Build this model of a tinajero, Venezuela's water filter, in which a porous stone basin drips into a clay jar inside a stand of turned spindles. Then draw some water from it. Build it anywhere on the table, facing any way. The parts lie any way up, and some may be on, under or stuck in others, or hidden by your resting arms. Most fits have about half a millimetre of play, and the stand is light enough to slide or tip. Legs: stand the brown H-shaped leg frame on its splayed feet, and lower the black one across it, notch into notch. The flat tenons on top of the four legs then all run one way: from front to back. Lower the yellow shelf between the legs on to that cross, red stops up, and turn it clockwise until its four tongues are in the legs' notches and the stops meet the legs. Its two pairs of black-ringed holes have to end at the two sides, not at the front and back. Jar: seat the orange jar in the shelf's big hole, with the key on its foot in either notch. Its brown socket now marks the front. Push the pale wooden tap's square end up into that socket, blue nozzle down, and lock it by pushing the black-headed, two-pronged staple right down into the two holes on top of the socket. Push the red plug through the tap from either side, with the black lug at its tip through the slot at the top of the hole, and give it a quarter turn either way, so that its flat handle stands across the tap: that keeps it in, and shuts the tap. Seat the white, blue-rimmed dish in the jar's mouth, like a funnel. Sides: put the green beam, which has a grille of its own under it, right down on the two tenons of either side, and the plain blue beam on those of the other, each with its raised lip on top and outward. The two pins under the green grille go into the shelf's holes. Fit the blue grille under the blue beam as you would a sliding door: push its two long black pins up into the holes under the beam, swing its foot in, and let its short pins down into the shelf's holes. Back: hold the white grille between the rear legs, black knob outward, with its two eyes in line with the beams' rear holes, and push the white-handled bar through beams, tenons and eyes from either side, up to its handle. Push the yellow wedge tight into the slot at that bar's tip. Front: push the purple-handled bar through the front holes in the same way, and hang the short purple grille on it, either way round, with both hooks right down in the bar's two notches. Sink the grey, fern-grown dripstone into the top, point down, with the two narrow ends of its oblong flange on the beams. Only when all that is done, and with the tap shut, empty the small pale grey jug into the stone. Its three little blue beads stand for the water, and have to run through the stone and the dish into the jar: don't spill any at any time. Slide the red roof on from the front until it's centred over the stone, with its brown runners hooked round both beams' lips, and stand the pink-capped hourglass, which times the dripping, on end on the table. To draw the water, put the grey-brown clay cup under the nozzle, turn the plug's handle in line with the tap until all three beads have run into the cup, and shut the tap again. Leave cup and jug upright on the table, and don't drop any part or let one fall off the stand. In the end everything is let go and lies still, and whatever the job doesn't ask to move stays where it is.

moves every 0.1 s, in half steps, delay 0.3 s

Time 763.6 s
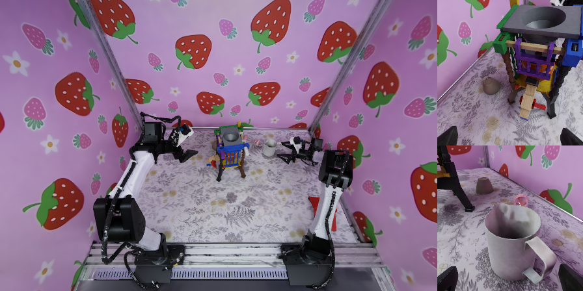C550 R590704419412517543544501590094 L471654387570549552551516415094

R487504515500498500500
R477506521500496500500
R473506523
R471506519
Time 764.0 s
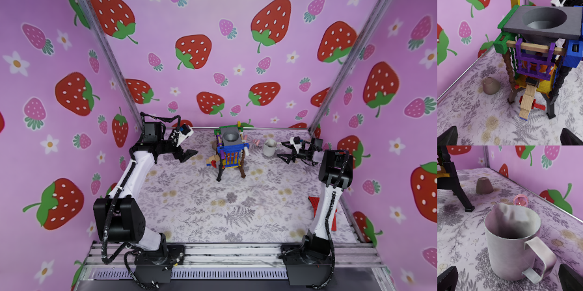C550 R589704419411517543544500590094 L471654387570549552551515415094

R473506517
R474506518
R474508518
R482508514
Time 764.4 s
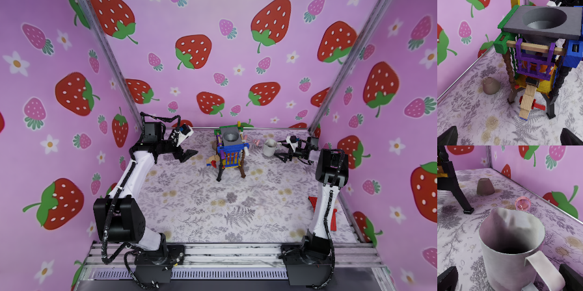C550 R584705422410517541541500591094 L471654387570549552551515415094

R483512510
R486512509
R484514508 L500504500
R486514505 L500504500
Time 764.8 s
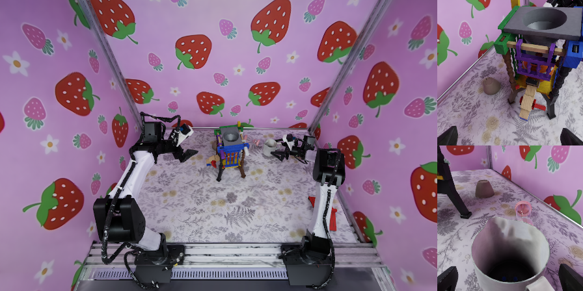C550 R581705424410516540541499591094 L471654387570549552551516416094

R486516505 L500504500
R486514505 L500504500
R485516507 L500504500
R486516505 L500504500
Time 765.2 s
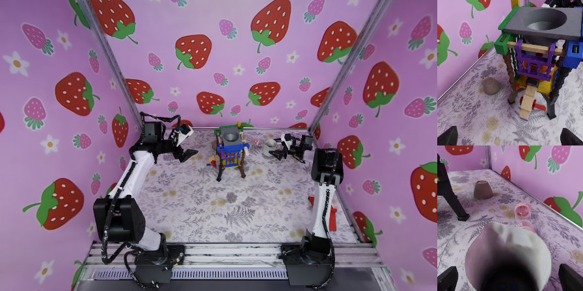C550 R579705426410516541541499591094 L471654387570549552551516416094

R490514503
R496512502
R500510500
R500510500
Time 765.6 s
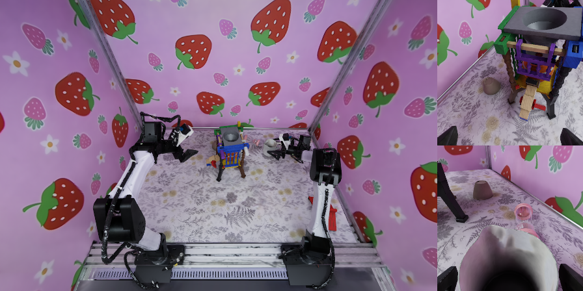C550 R576706426410517540541499591094 L471654387570549552551515416094

R500510500
R500510497
R500508497
R498504499
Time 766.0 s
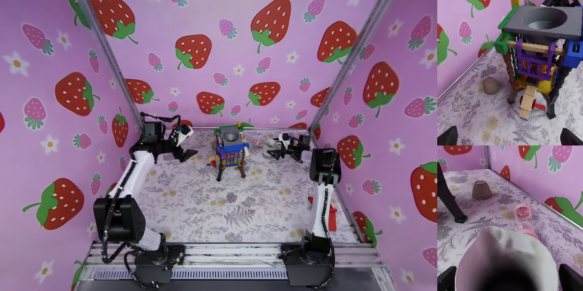C550 R577706427410517541542499591094 L471654387570549552551515416094

hold
hold
hold
hold
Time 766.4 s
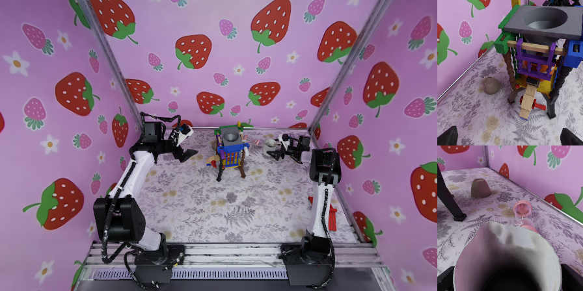C550 R577707427411517542543501590094 L471654387570549552551515416094

hold
R500500500500498500460
R500500500500498500460
R500500500500498500460
R500498500500498500460
R500500500500498500460
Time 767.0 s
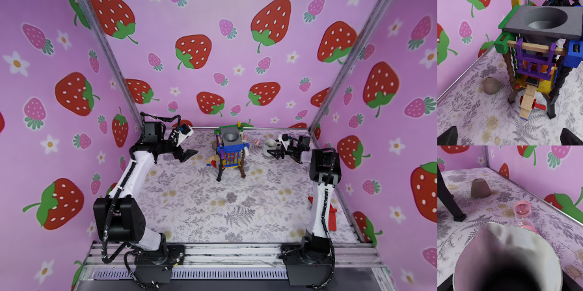C550 R576707427411518542543501590070 L471654387570549552551515416094

R500500500500498500460
hold
hold
hold
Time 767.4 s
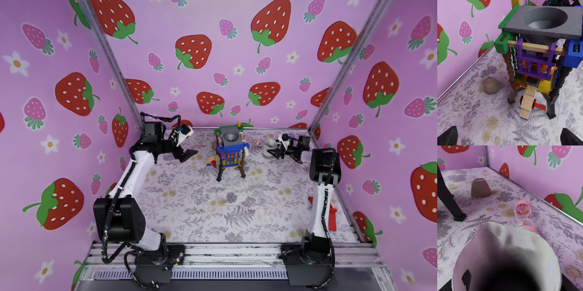C550 R576707427411518542542501591070 L471654387570549552551515416094

hold
hold
R501484498
R501468498
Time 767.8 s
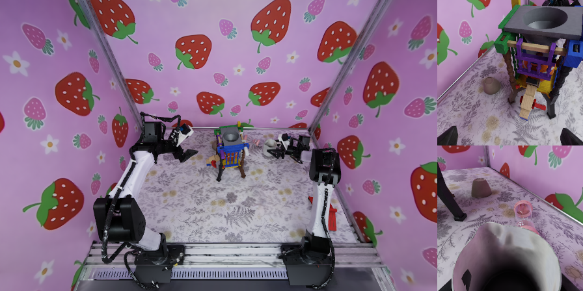C550 R576707427411518541542501591070 L471654387570549552551515416094

R501448498
R501428498
R503404502503502500490
R508382509508502496490
R500348520519502487490
R499360522525502486490
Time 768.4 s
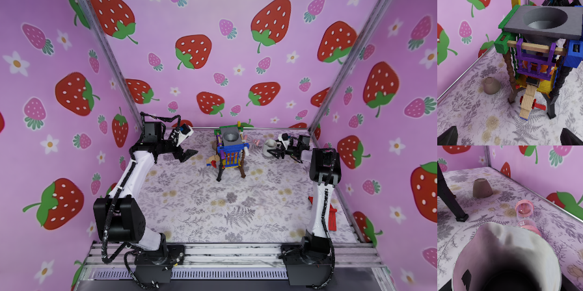C550 R576706426410519540542506591070 L471654387570549552551515416094

R489348522529500481490
R470344517529500474490
R455334517532500467490
R465358507527500473490
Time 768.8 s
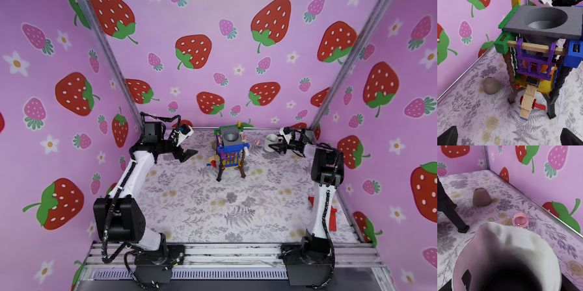C550 R576693429411521541542501591070 L471654387570549552551515416094

R459352495530500470490
R457354488528502466490
R444348478528504459490
R458368479527504467490
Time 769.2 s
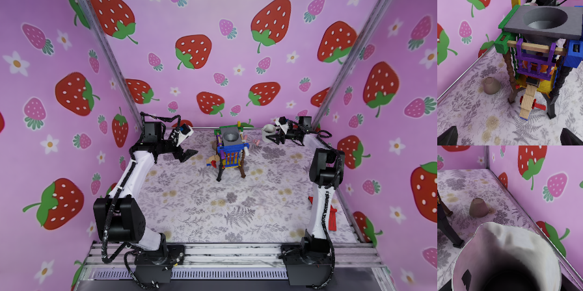C550 R568678432413528541538487591070 L471654387570549552551515416094

R449360468529502464490
R449364458527504460490
R441360449529506454490
R438354429530508450490
